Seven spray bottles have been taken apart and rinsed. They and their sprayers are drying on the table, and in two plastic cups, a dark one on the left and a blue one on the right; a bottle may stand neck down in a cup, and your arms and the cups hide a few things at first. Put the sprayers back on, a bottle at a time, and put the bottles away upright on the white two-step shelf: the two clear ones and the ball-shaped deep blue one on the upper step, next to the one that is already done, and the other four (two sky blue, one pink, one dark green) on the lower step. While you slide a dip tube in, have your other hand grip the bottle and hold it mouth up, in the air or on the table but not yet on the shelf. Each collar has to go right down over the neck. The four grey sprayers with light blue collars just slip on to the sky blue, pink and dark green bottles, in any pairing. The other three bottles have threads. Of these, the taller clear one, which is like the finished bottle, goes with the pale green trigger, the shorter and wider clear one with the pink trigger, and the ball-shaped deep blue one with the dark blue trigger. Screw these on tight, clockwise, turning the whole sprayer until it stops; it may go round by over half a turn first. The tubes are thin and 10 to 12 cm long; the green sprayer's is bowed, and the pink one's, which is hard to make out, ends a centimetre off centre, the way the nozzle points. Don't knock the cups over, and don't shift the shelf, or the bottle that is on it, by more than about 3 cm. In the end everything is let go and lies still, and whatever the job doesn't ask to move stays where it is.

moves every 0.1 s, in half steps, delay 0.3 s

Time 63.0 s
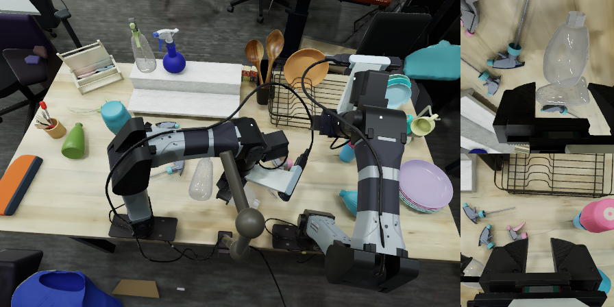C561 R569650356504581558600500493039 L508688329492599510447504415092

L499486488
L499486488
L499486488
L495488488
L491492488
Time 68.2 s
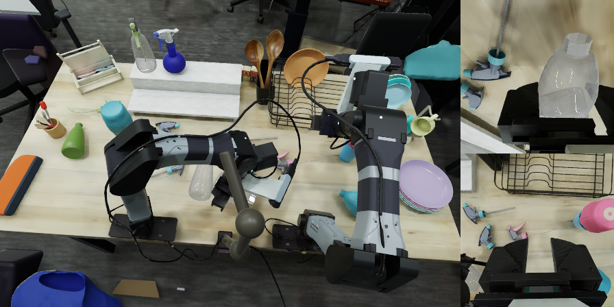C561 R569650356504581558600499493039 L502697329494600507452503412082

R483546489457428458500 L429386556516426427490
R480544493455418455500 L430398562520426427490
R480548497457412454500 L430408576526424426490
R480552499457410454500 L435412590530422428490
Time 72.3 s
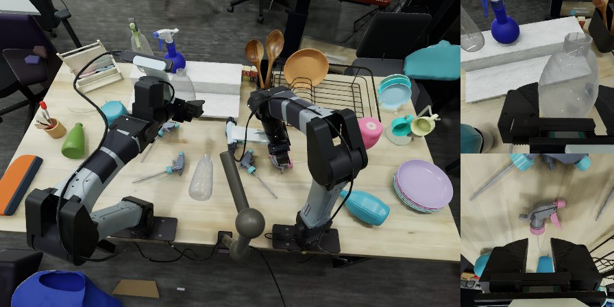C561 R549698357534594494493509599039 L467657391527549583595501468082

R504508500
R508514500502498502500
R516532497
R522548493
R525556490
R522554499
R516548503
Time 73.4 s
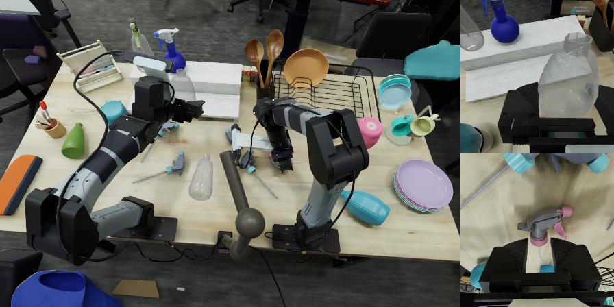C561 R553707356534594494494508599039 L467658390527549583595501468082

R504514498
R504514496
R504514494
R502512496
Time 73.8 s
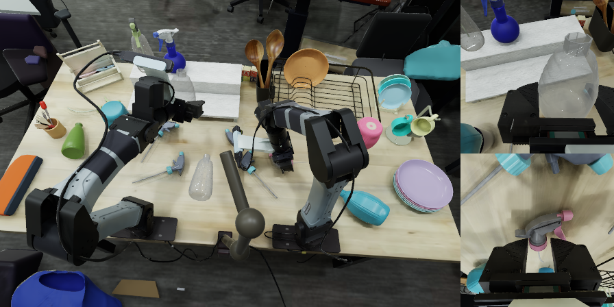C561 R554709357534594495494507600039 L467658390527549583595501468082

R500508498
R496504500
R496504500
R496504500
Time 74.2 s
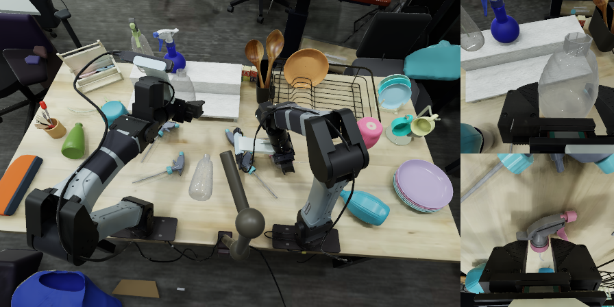C561 R555710356535594495493508599039 L467658390527549583595501468082

R496504500
R496504500
R496504500
R496502500
R496502500500500500461
R496502500500500500461
R498500500500500500468
R500500498500502500468
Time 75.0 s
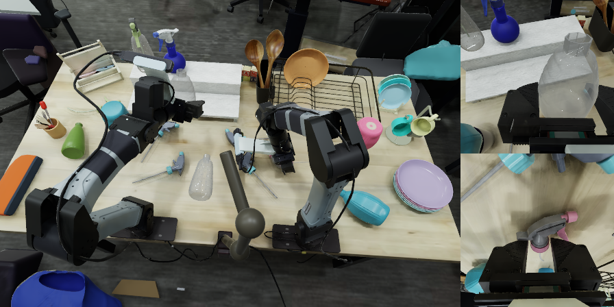C561 R555711356535594495493508599035 L467658390527549583595501468082

R500500498500502500468
R503494488494502498490 L516492501506508496490
R507488480490502497490 L532484504512516493490
R496470472490508503490 L548488505517526487490
R486454465488514509490 L558492507521532485490
R466420470493524522490 L568502504525540481490
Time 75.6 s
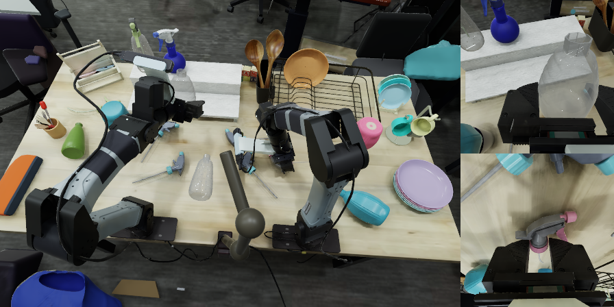C561 R555711357535594496492507599032 L467658390528549583595500467082

R451388485504530532490 L576504502527546476490
R429354512521540549490 L572512500527548474490
R413338525530544560490 L566514498527548474490
R406330542536546570490 L558510495531548476490
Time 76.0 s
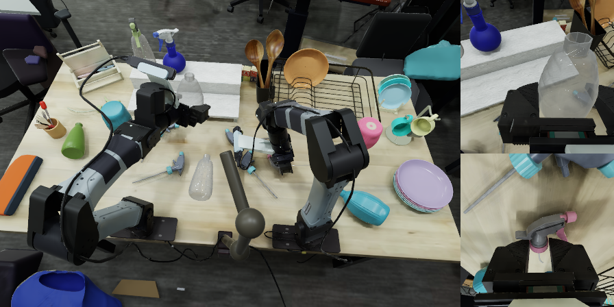C561 R553709354530595490496512599032 L474660390541543581590497456082

R403330556541542576490 L554504493533546478490
R403326558541538578490 L550500491535546482490
R405320560541532580490 L549496489539544486490
R403310560539524582490 L549500483541544490490
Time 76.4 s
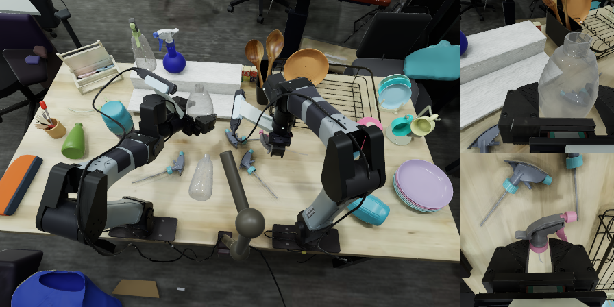C561 R538686362497600506515495599032 L483670388563532571577490437082

R403302560539518584490 L551506475542542492490
R401296554539510588490 L550516469538538494490
R396290544539504590490 L550522463534536496490
R387290529535492592490 L544522463528530498490
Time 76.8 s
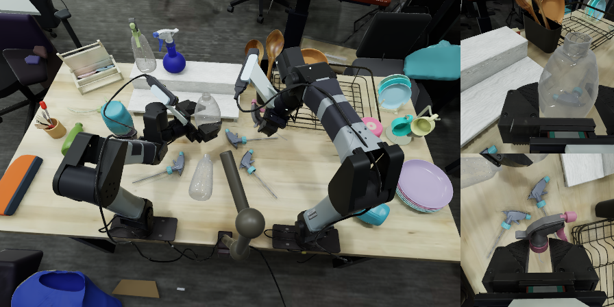C561 R525664371465590525533487593032 L489676387577522560562492422082

R379286517533480592490 L542522461522526499490
R380318499527470585490 L530522470512518499490
R383350483520464575490 L521530477500510500490
R400404472511466555490 L511522485498506500490
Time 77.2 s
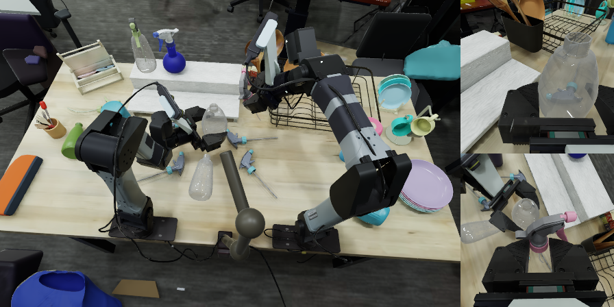C561 R511643379434566536541491591032 L495684383585516550550499414082

R422456469502472538490 L507516490
R457490479499484518490 L504510492
R481502489500494506490 L504510492
R494488494504498504490 L504510492
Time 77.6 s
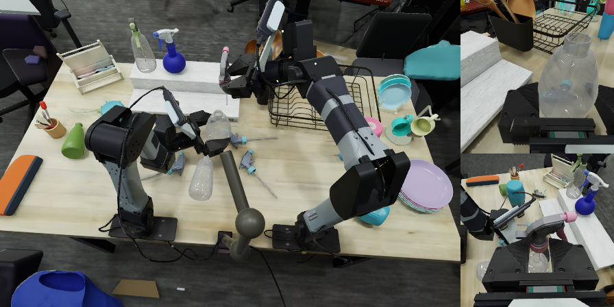C561 R495629378413540528530497595032 L498687381588515546546501411082

R496476494508498504490 L504512492
R496472496508498506490 L504510494
R496472496508498506490 L504506494
R496472496508500506490 L502500496
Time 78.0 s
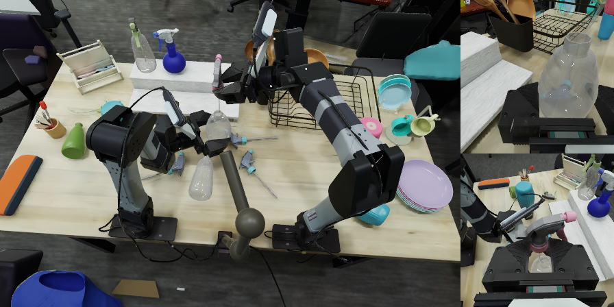C561 R492633376411538523526502597032 L498687380588515546546501411082

R496472496508498506490
R496474494508498504490
R498476492506500504490
R500478494506500504490
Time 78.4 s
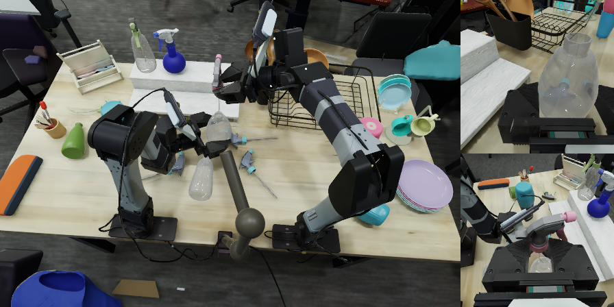C561 R492633377410538523526502597032 L498688380588515545545501411082

R502480494
R502484496
R502492498
hold
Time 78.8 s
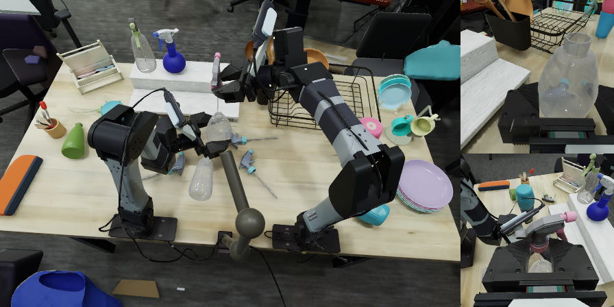C561 R491631376410537523525500597032 L498688380588515545545501411082

hold
R500504500
hold
hold
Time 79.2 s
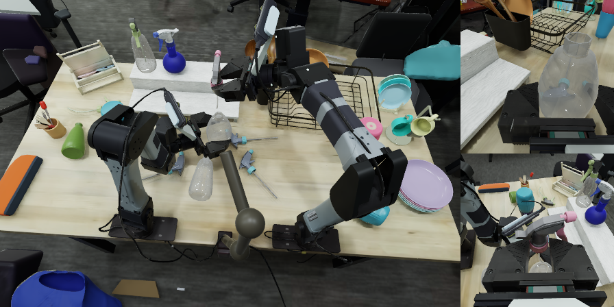C561 R491629376409535524525499597032 L498688380588515545545501411082

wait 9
R500502504498500498490
R500504504
R500510506494500496490
R501516510494500496490
R501524510494500496490
R501528510494500496490
R501534510
R501542510
R501546510
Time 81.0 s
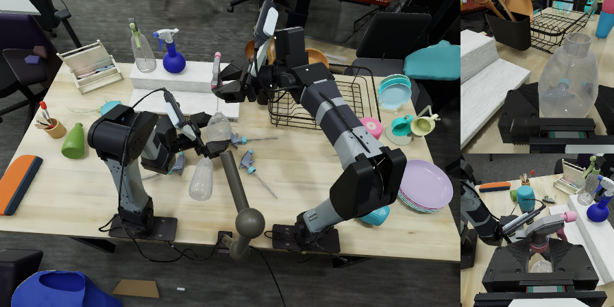C561 R491630376410536523525500597032 L498688380588515545545501411082

R501542512
R499542516
R499546520
R501560524
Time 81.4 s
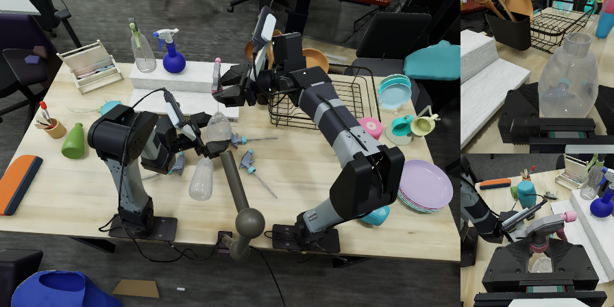C561 R491635375410538522525503597032 L498688380588515545545501411082

R502574526
R501586524
R499590520
R499584516
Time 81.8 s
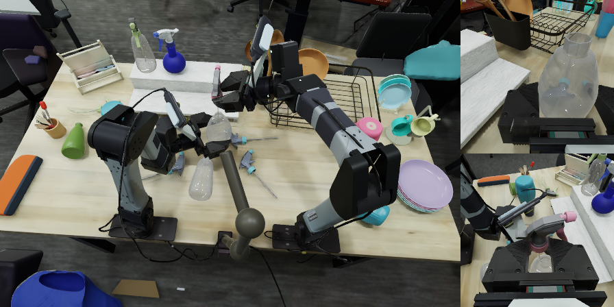C561 R491642376410538522525503597032 L498688379588515544545500411082

R499574516
R501554514506498502490
R501536514506498502490
R501516514508498502490
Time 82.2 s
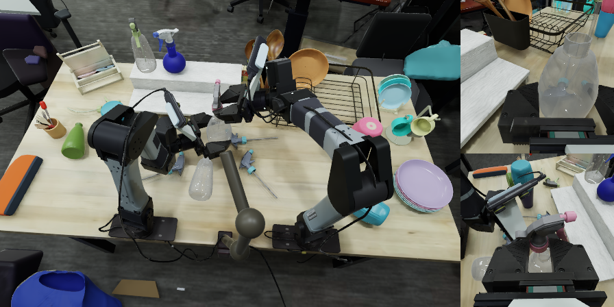C561 R491656377410539521525504597032 L498688379588515544544500410082

R501508514506500502490
R501508510
R502512508
R502512508
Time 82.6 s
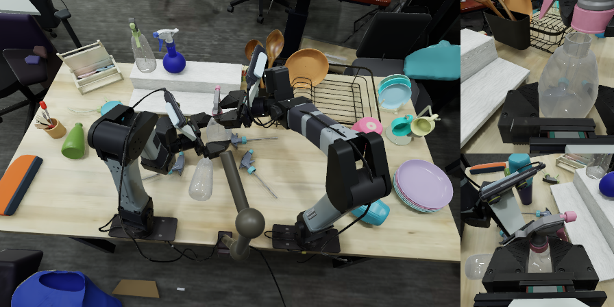C561 R490661377410538522525503597032 L498688379588515544545500411082

R504510508
R502510506
R502508504
R502504502
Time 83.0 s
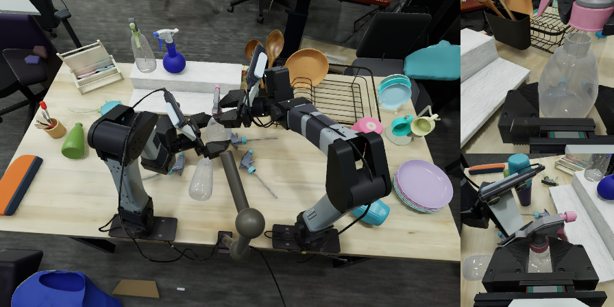C561 R490661378410537523525501597032 L498688379588516544545500411082

hold
hold
hold
hold
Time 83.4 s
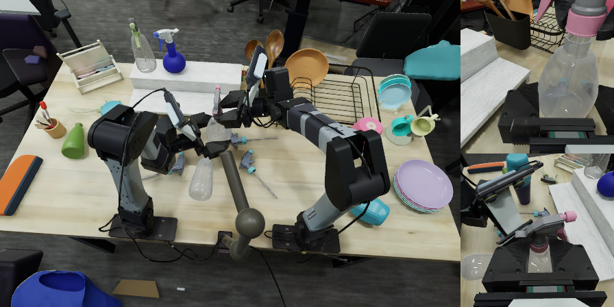C561 R491662378410538523525502597032 L498688379588516544545500411082

R500502500500498504490 L500500500
R500506504498500506490 L500500500498500500490
R502514504498500508490
R502520504496500508490
R500520502498500506490
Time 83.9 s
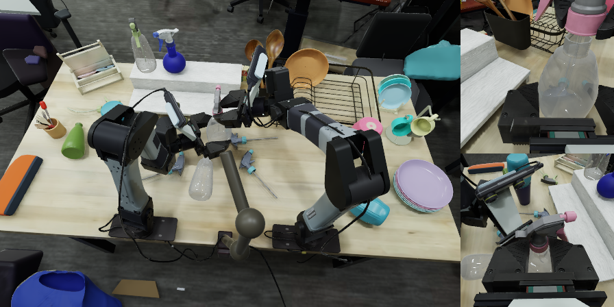C561 R491662378410538522525501597032 L498688379588516544545500411082

R498518502
R495516486498492504490 L507510480498514502490
R494516468496482504490 L514516461496530502490
R494514458494470504490 L515514449496544500490
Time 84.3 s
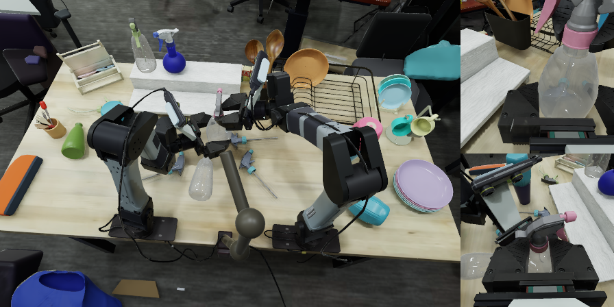C561 R491666379409535522524503597032 L498688379588516545545500411082

R495510456494464502490 L515512443496558498490
R498520462488464499490 L512494457504560494490
R500524470484466495490 L508482467512560491490
R505540482481476489490 L507470482517550491490
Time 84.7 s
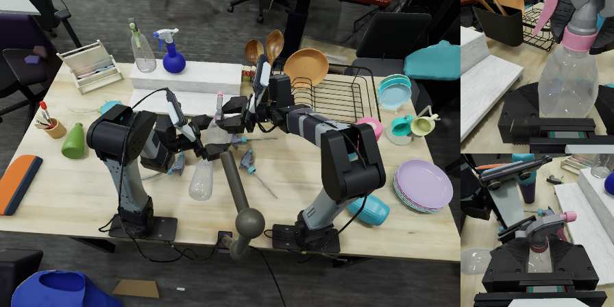C561 R492669377407533516518503598032 L499690377592518536537497407082

R508558492479488481490 L508462492523540491490
R507558518485508479490 L505452518523514489490
R509556544489524477490 L504440542525492488490
R508554542487536479490 L502436542525480486490
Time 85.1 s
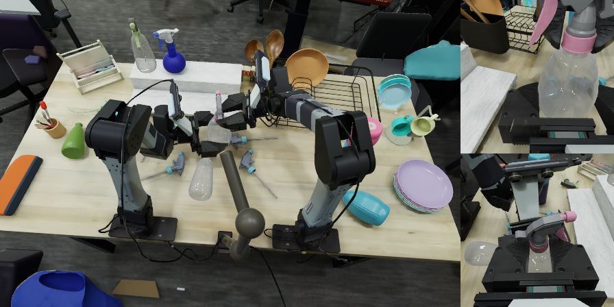C561 R492667377405531501502502600032 L498688377597516519519499402082

R510554539485544479490 L498434542527470486490
R515560523479550479490 L496436532525464484490
R519560517475554479490 L494432528527460484490
R523558513475556479490 L490424531529456482490
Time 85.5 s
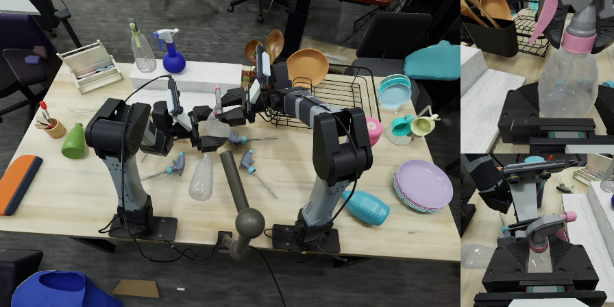C561 R491666382404529505505500600032 L498686382596515525525501403082

R525556511475556481490 L486416533531452482490
R525556509475558483490 L484406535533448480490
R528558506475558483490 L478398537533446478490
R530562506473558484490 L474396540535444476490
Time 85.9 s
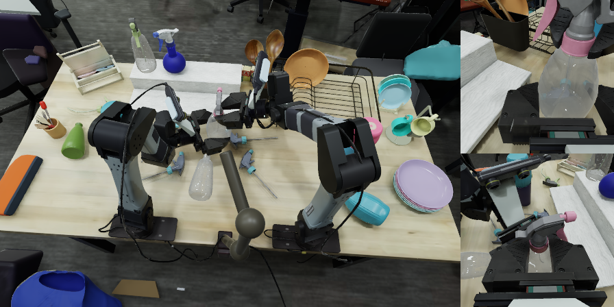C561 R491668382408532521523503597032 L498688382590516541541499409082

R532568506471558482490 L472392538535444476490
R536572504471558482490 L470396538533442476490
R538576502471558482490 L468398536531442474490
R542574500473558482490 L466402536529442474490
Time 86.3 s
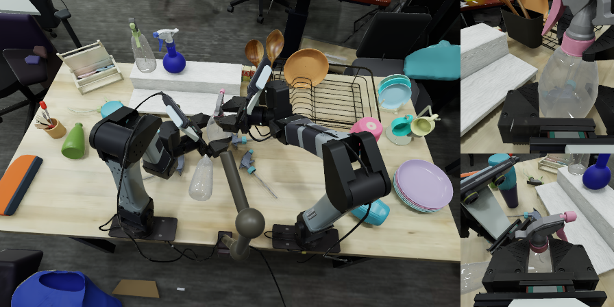C561 R492668381413533537541504591032 L498688382580516558559499419082

R544574499473556480490 L462406534527440474490
R536558498479550483490 L469424526521450481490
R528542496485542487490 L477444519517458485490
R514512495496526494490 L490468507512478493490
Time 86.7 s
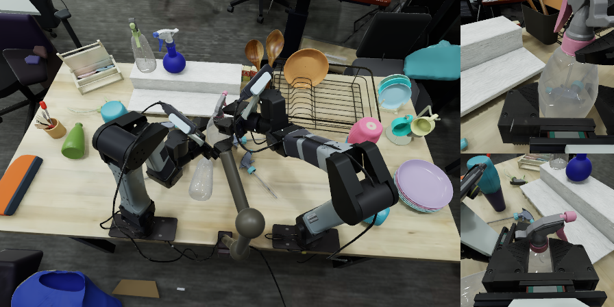C561 R492669381421535551556505583032 L497689382568518571573499431082

R500486494504512500490 L500496494504492502490
R500488496504506500490 L500494494
R500488496502506500490 L500494496
R502488498502506500490 L502492496
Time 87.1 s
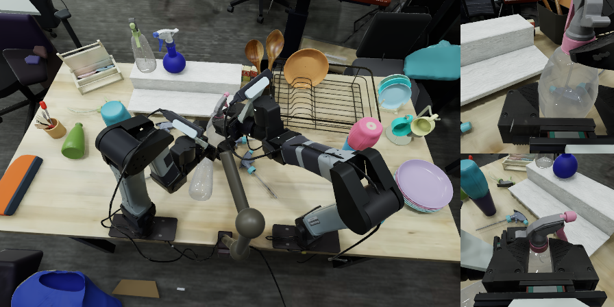C561 R492669381430536562568505574032 L496689382555518582583501444082

R502488498502506500490 L502492496
R502488498502506500490 L502492496
R502488498502506500490 L502494496
R502490498 L502494496
R502494500 L500496498
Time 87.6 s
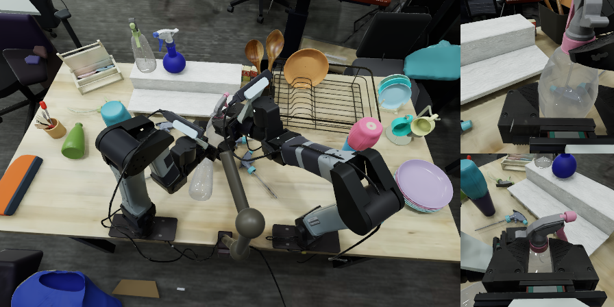C561 R492669380431536563568504573032 L496689382554518582583501445082

R502496502 L500500498
R502496502
R500496502
R500496502
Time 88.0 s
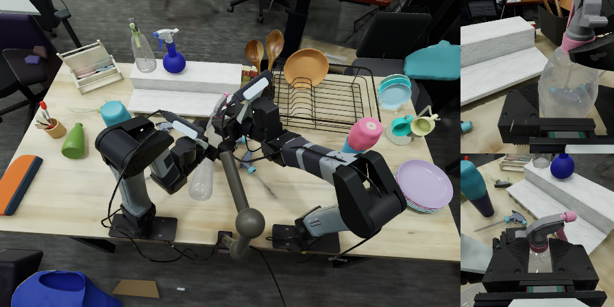C561 R492668380432536564570503572032 L496688382554517582583501445082

hold
hold
hold
R500498502
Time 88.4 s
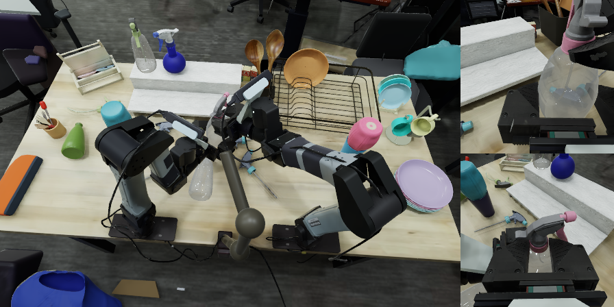C561 R492668380432536564570504572032 L496688382554517583584502445082

R500500500
hold
R502506496498498498514
R503510490496496496500
R513516475494494492510 L506510494496504502490
R524516465493492490500 L511522487490510503490
R549526453487490481500 L517518485488522503490
R567538448480488473500 L519512485486532505490
R589542445470486466507 L519496485490548507490
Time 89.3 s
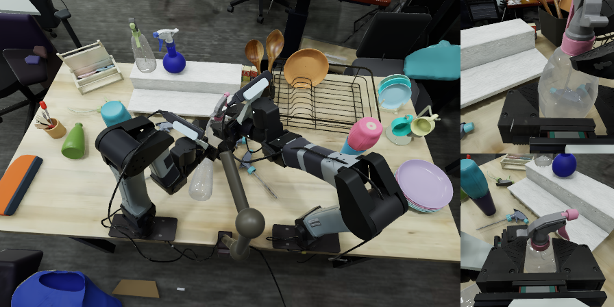C561 R492668379432537563569504572045 L496688382554516583583503445082

R601546442462484462507 L519470485494558502490
R599520444458482466505 L525460479502572504490
R591490441458480472500 L530466464506582506490
R568458432461472482500 L529494446502590506490
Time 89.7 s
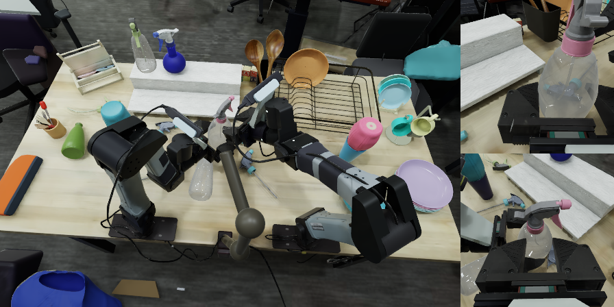C561 R504670373436549559569502573048 L498688380566520573574503433082

R553438421461468488500 L526516430496596504490
R525420422464458498500 L516532437486588497490
R506414428466452502500 L503542448475578491490
R477416447474442508500 L492536466469558490490
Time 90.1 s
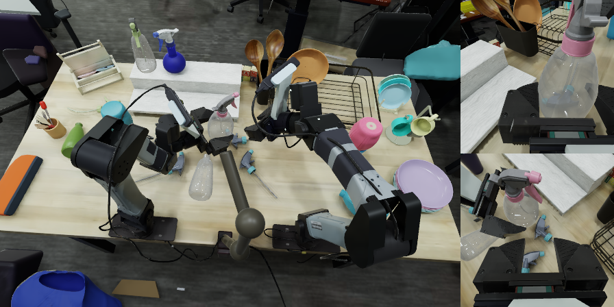C561 R520664370442564550567504574050 L500682380586517548547510412082

R456416465485434511500 L487524483469540488490
R427440490495424512500 L490510495477522491490
R411460511505416512500 L490506505482508495490
R393500520507416512500 L492502502484502497490
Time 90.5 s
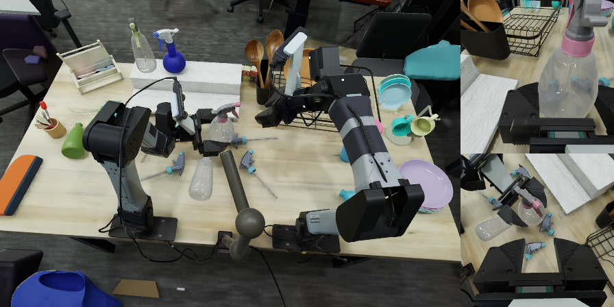C561 R522646368436569534553507585050 L500687377597517517517505402082

R385526525507418514500 L492500502486502499490
R403546516503436512500 L492502502486502499490
R421552513503450510500 L492502502486502499490
R448554499496472508500 L492502500486502499490
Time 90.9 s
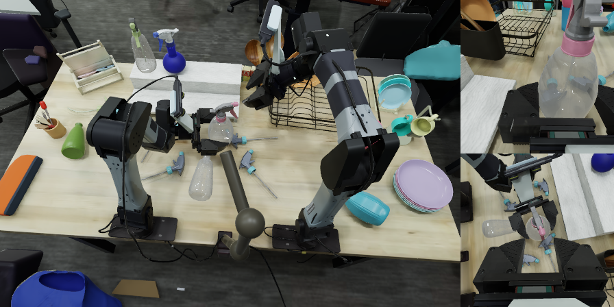C561 R509641377426566512518502598050 L500688378598516512512503401082

R462552498494486506500 L494502498484502499490
R472552494492492506500 L494502498486500499490
R477554489490496507500 L498504496488500499490
R483538489492496506500 L498502496490500499490
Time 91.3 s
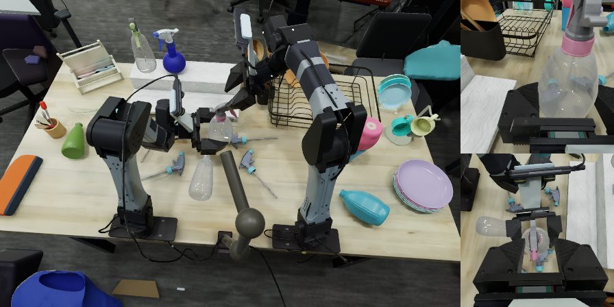C561 R498650381425566497496499600050 L499688378598516512512502401082

R487522489492498508500 L500502498494500500490
R489500489496498508500
R491494484494498508500
R493488480492496506500
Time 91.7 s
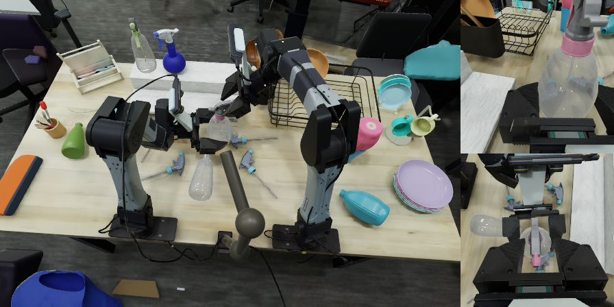C561 R495660381425566495494501600050 L499688378598516511511497401082

R495486478492496506500
R495488478490496507500
R495488478490496507500
R495488480492496506500
